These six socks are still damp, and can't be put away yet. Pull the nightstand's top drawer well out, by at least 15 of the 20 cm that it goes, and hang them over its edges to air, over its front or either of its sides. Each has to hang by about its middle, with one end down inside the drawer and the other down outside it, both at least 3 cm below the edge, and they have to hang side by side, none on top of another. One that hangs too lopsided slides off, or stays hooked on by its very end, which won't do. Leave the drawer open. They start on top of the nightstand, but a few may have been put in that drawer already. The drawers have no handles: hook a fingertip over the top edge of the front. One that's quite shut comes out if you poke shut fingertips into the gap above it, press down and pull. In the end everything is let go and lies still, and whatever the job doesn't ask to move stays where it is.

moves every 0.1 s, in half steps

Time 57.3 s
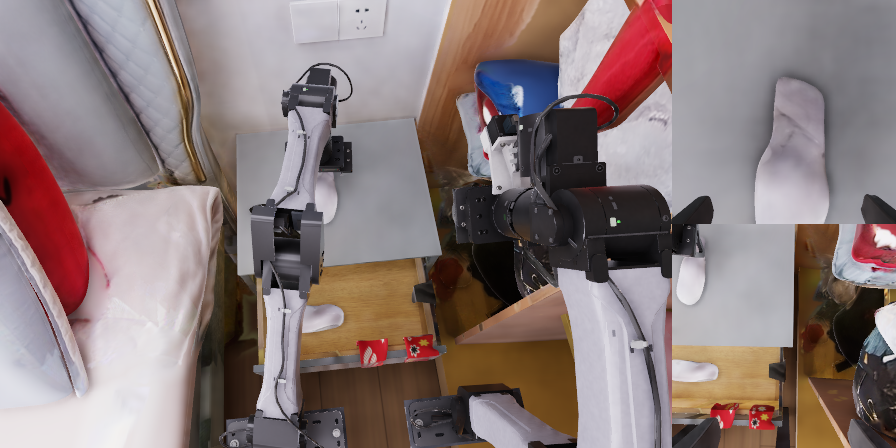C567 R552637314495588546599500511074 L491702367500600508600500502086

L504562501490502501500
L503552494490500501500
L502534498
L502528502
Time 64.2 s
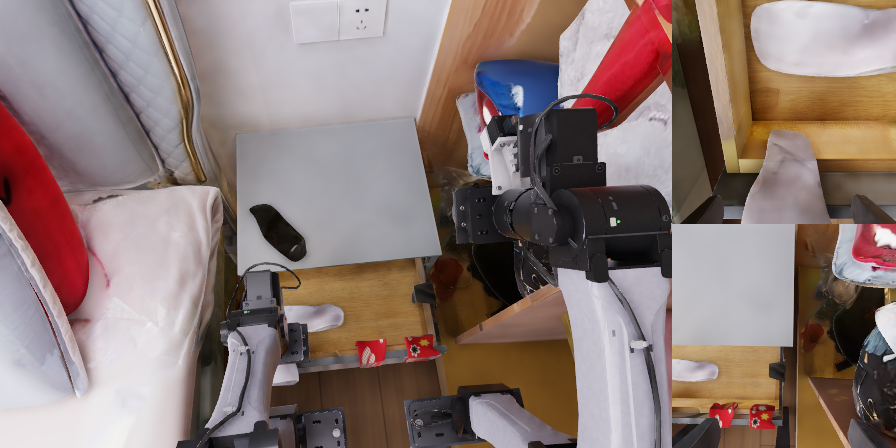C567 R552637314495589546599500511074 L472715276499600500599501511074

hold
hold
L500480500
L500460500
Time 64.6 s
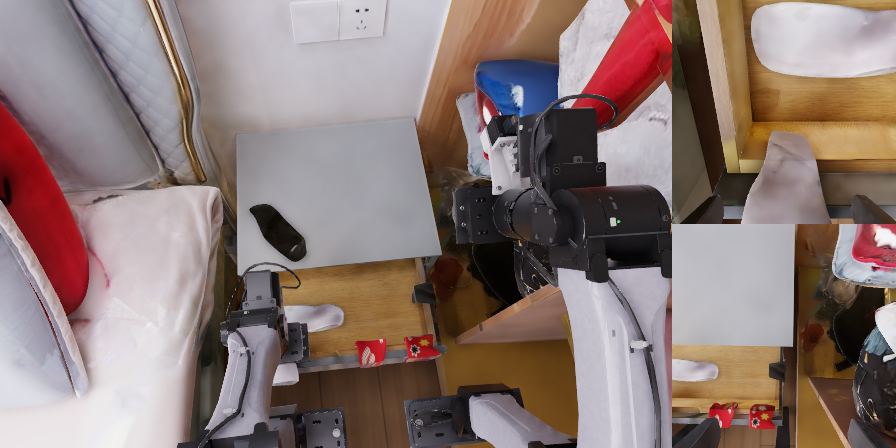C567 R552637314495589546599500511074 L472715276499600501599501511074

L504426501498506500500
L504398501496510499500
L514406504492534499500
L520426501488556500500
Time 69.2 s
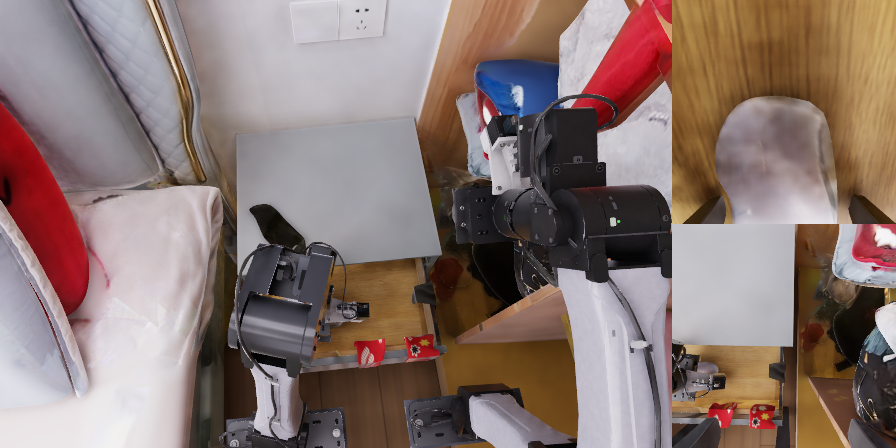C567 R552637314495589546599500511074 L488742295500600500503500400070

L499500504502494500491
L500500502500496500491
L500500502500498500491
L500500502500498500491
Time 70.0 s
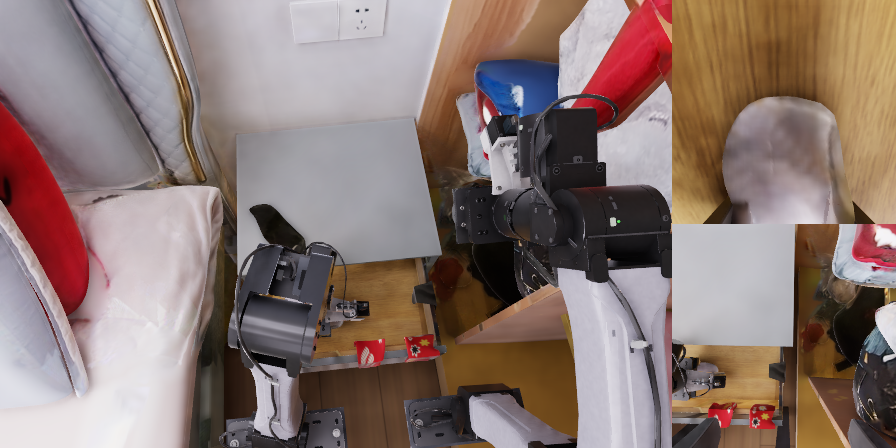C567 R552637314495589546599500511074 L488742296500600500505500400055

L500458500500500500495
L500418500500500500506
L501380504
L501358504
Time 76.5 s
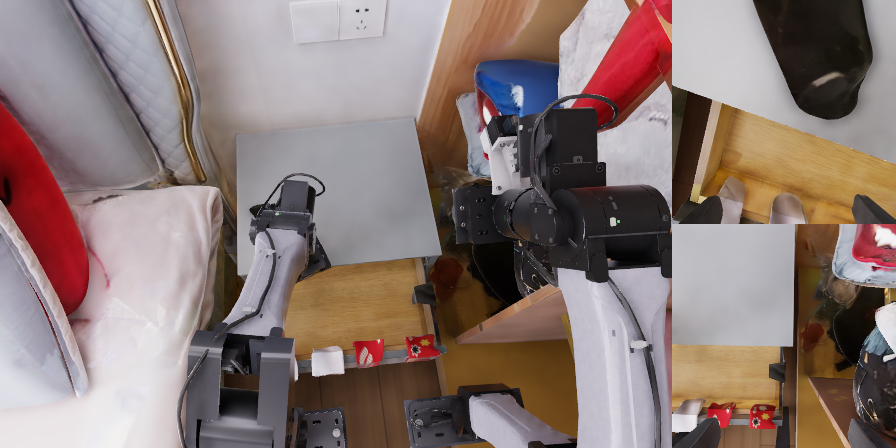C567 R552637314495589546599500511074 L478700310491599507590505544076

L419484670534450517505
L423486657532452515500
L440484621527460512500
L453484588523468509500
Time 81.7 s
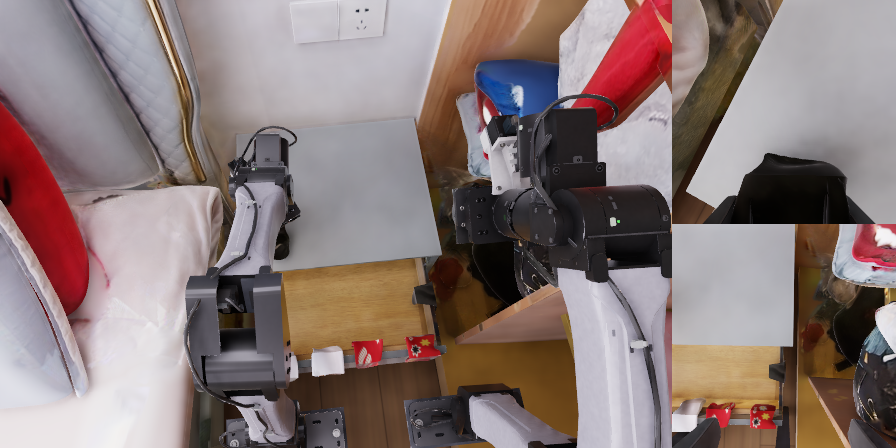C567 R552637314495589546599500511074 L464694335477595519583508555055

L484398441479590509500
L485436423469614508500
L486456415467634505500
L489470409467648501500
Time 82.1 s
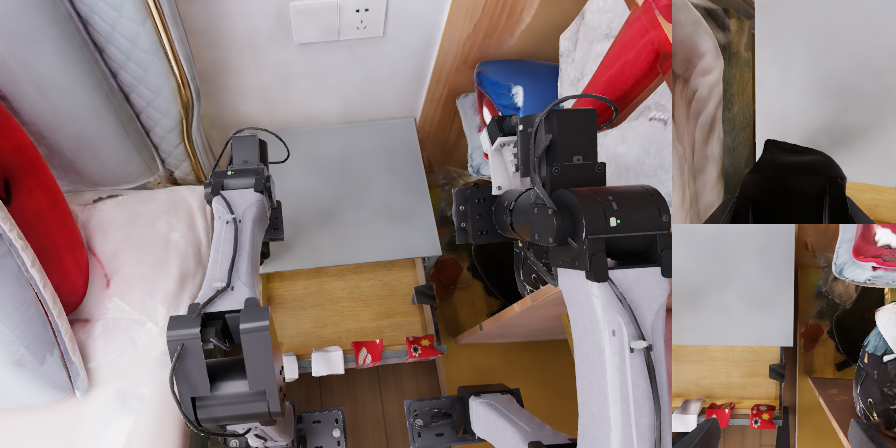C567 R552637314495589546599500511074 L460688324481597513598518506055

L491478406468656499500
L495480410470660496500
L496482415475664492500
L500484417480660487500
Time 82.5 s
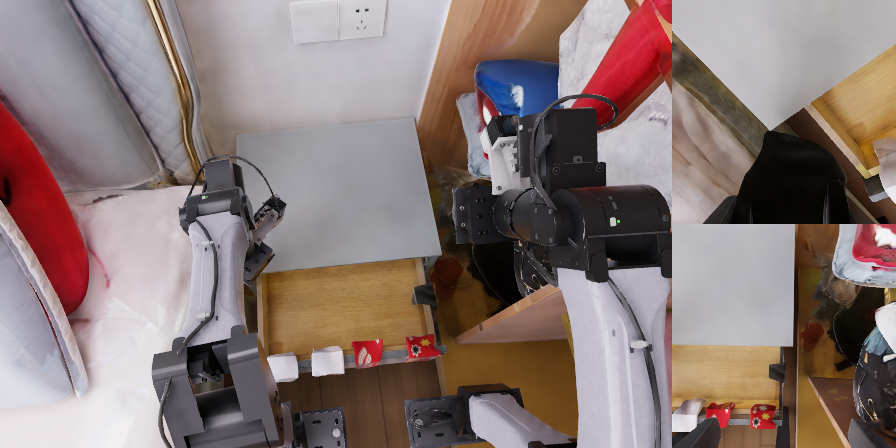C567 R552637314495589546599500511074 L457689312488599505582513444055

L499488419482656483500
L507500434488632484500
L516512446492610485500
L523528467498576486500
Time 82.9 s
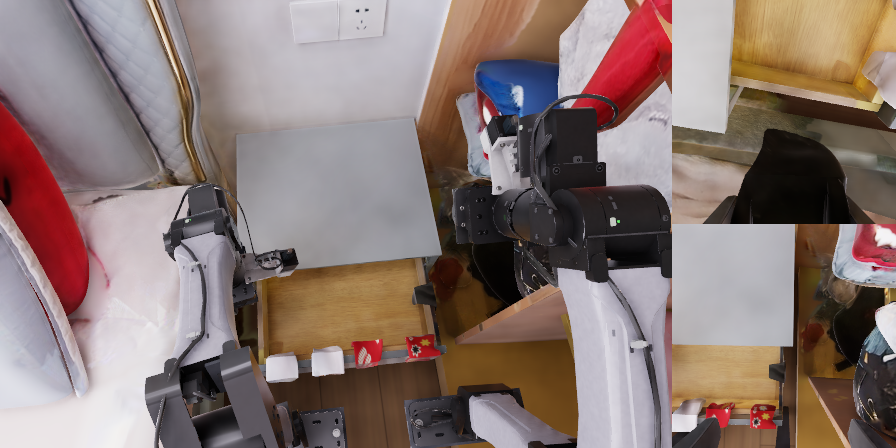C567 R552637314495589546599500511074 L456694299496600495527497404055

L524538487506548489500
L523546509513528492500
L523552522515516494500
L524556528517510494500
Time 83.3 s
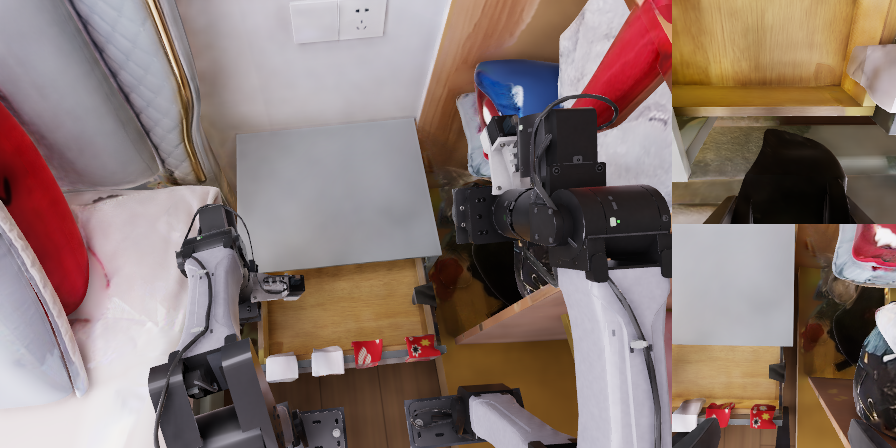C567 R552637314495589546599500511074 L458703295497600494513494401055

L526562530515506494500
L526566528513504494500
L524564530513500496500
L526558532515498496500
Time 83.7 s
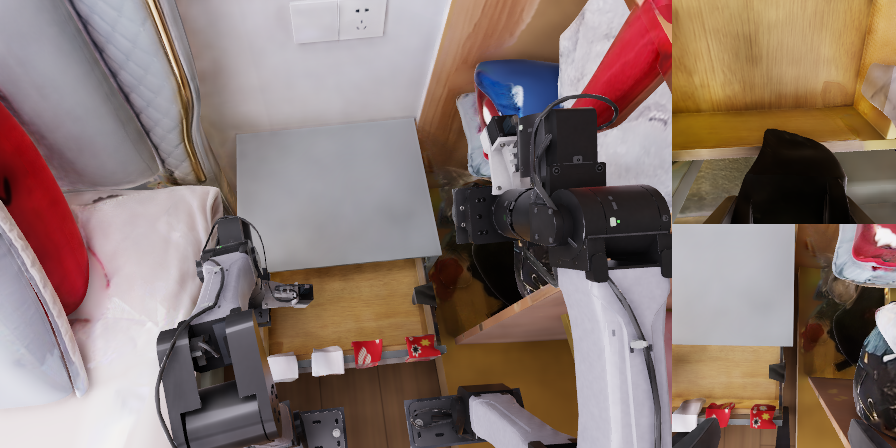C567 R552637314495589546599500511074 L461715295498600494510494401055

L524554532515498496500
L522544529515496494500
L520536529513496494500
L516518527513496494500
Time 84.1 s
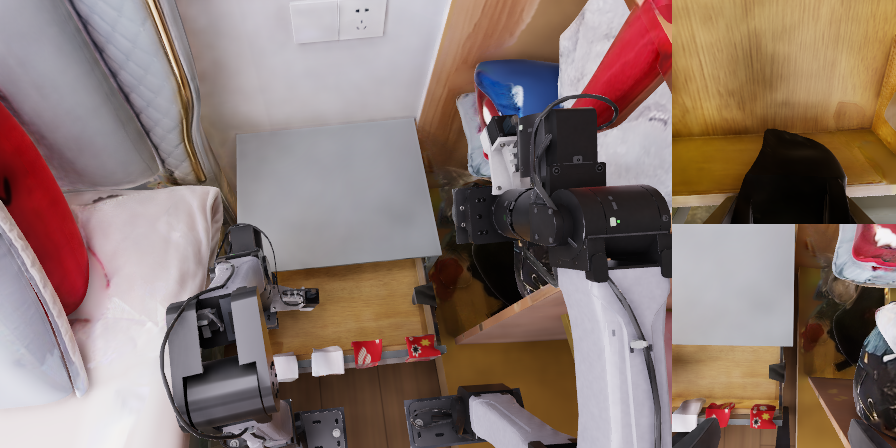C567 R552637314495589546599500511074 L463723296497600496509496401055

L515506524511496493500
L513498520509496493500
L514496516507496493500
L514496512505498493500
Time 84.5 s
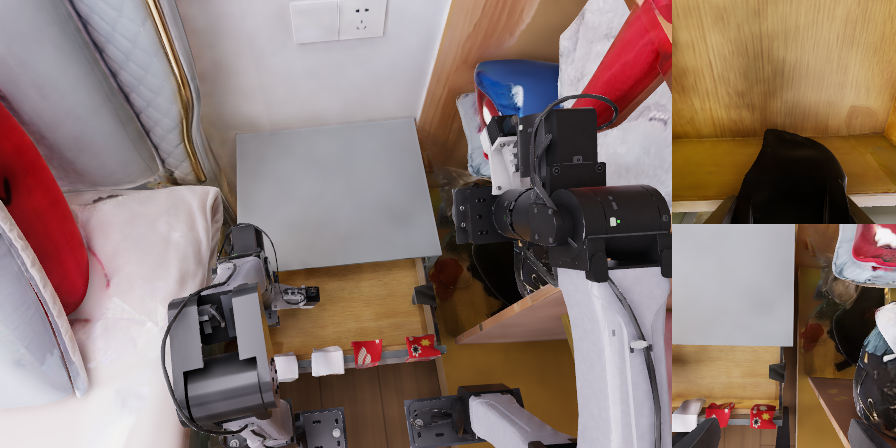C567 R552637314495589546599500511074 L463724297497600498510498401055

L514496512505498493500
L513496510505498493500
L509496509503498494500
L505496507
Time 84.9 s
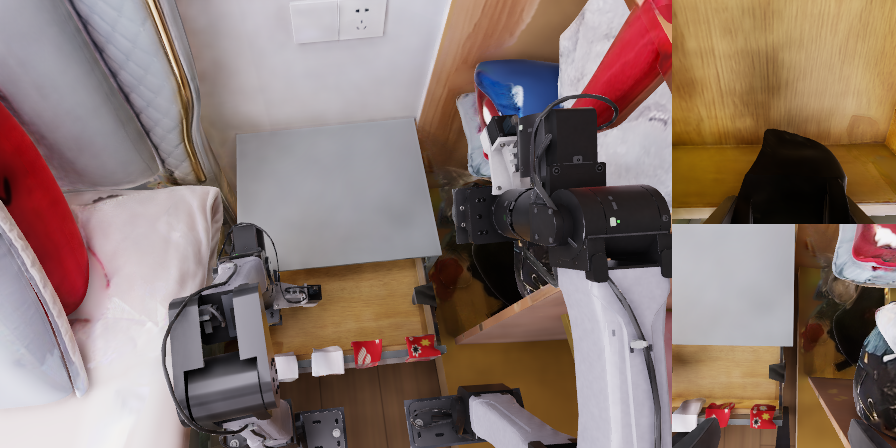C567 R552637314495589546599500511074 L465724298500600499511499401055

L501496506
L499496506
L499496506
L497496506
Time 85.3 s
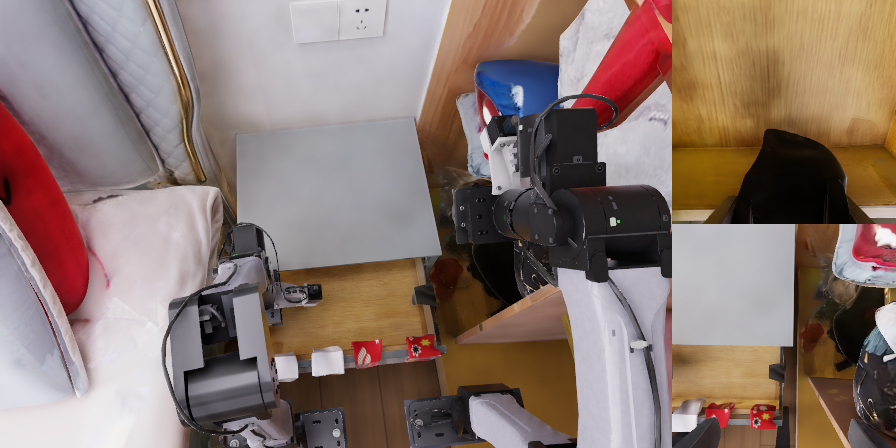C567 R552637314495589546599500511074 L465724298501600499511499401055

L497496504
L497496504
hold
hold
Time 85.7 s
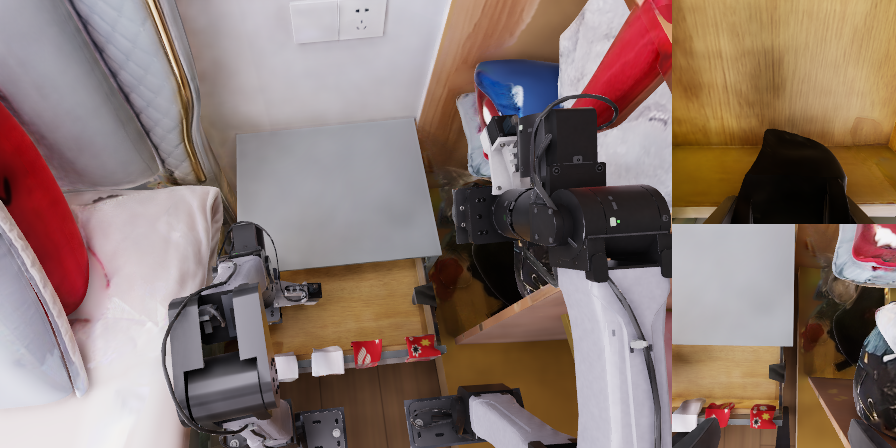C567 R552637314495589546599500511074 L465724299500600500511500401055

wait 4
L500504498
L501508496
L500506498
L500506498
L501506496500500502520
L500506498500500502520
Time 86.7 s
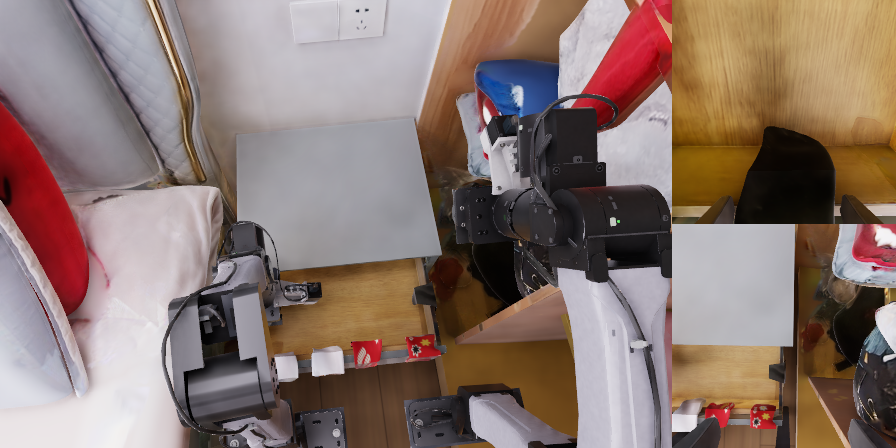C567 R552637314495589546599500511074 L465723299500600500511500401062

L501506496500500502513
L498506498
L499506496
L498506498
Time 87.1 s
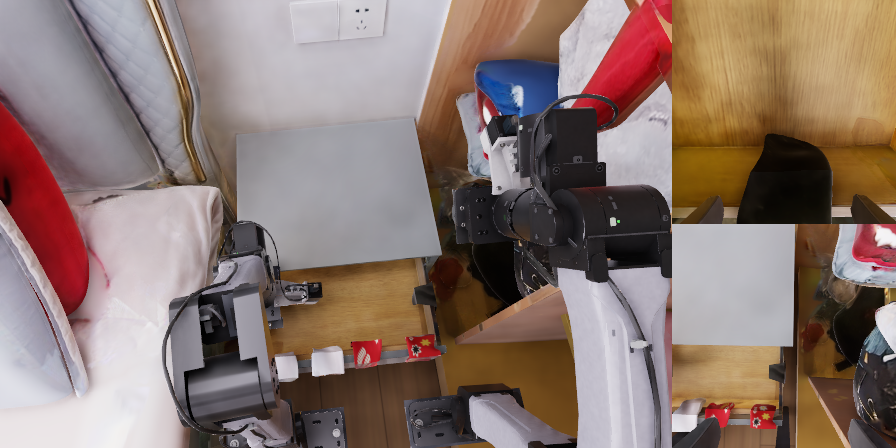C567 R552637314495589546599500511074 L465723299500600500511500401074

L499488496
L499468494
L499430494
L499390496
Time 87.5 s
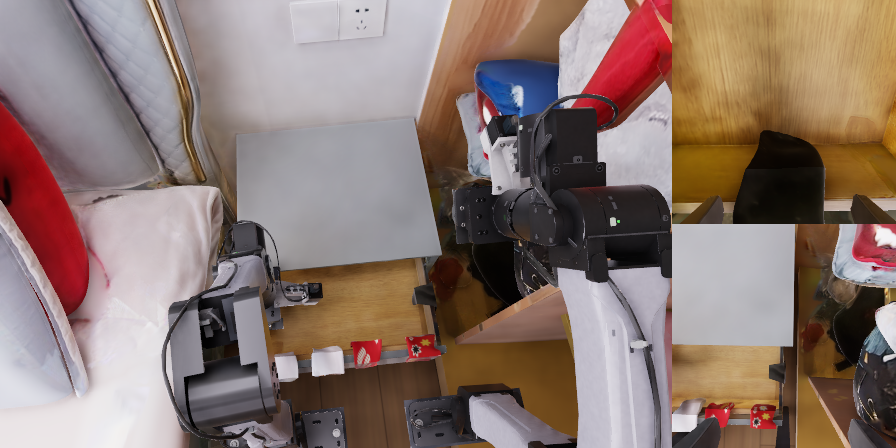C567 R552637314495589546599500511074 L465720299500600500511500401074

L496360501
L497352495
L501358478492500499500
L503364466488500498500
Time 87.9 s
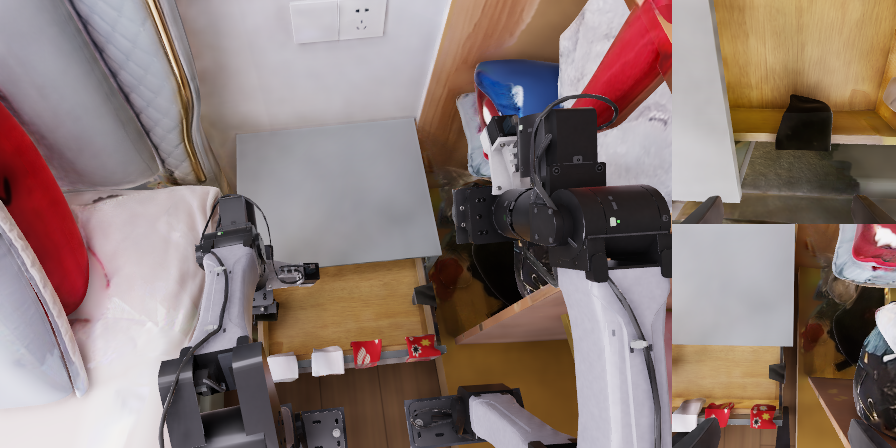C567 R552637314495589546599500511074 L464702303499600505511505401074

L503376464488500498500
L503384464488500498500
L503412464490502499500
L503432466490502499500
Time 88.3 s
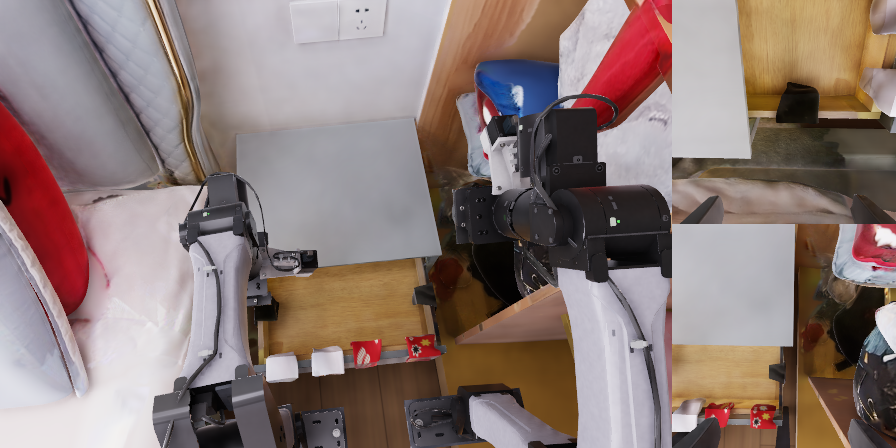C567 R552637314495589546599500511074 L465685303500600502511502401074

L503454468492502499500
L501464476
L501472482
L500474486
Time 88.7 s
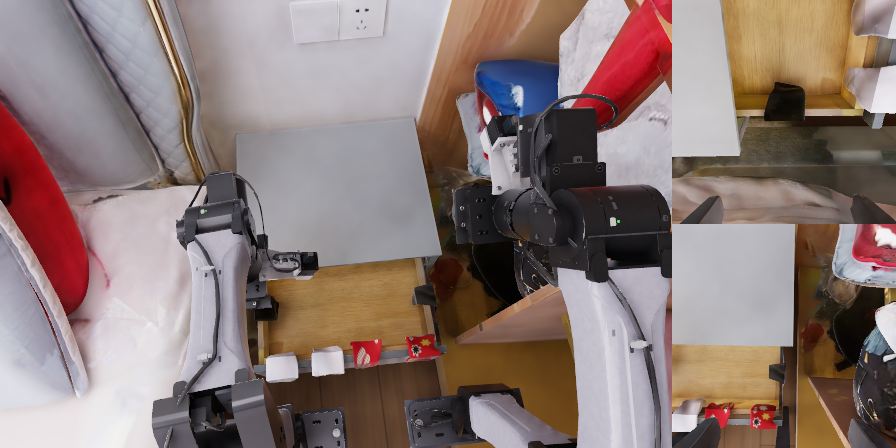C567 R552637314495589546599500511074 L465683300501600498511498401074

L497474490
L499476492
L499484496
L499494496
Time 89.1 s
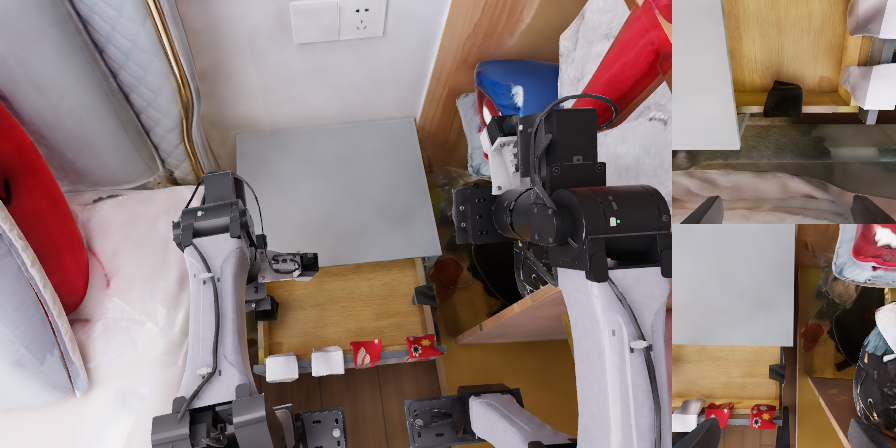C567 R552637314495589546599500511074 L465680299500600500511500401074

hold
hold
hold
hold
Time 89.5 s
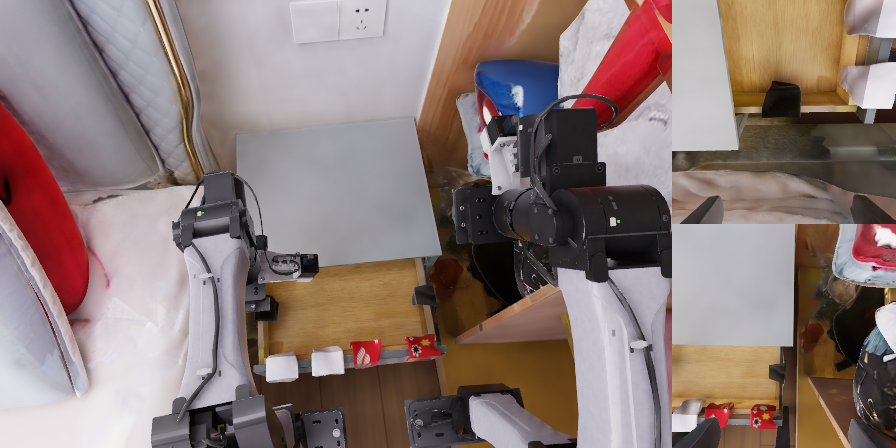C567 R552637314495589546599500511074 L465680299501600499510499401074

hold
hold
hold
hold
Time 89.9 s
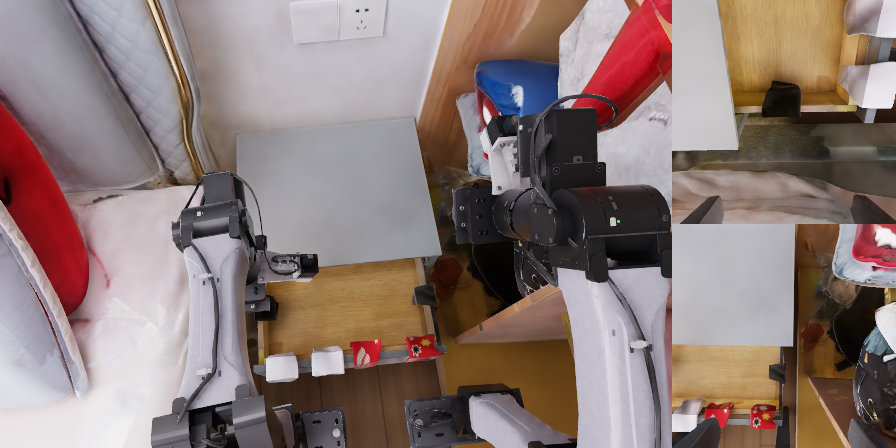C567 R552637314495589546599500511074 L465680299500600499510499401074

hold
hold
hold
hold
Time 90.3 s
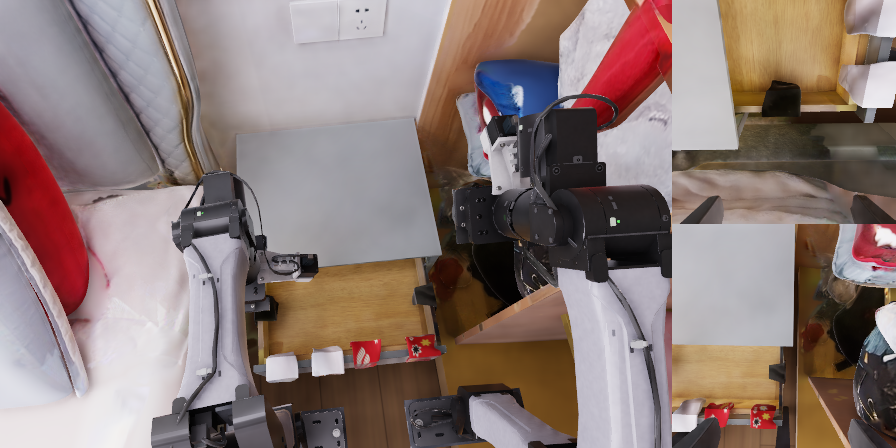C567 R552637314495589546599500511074 L465680299500600499510499401074

hold
hold
hold
hold
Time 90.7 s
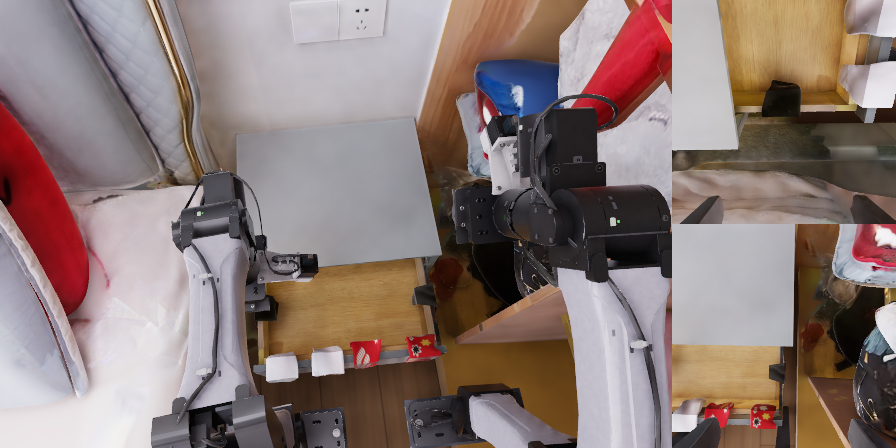C567 R552637314495589546599500511074 L465680299500600499510499401074

done
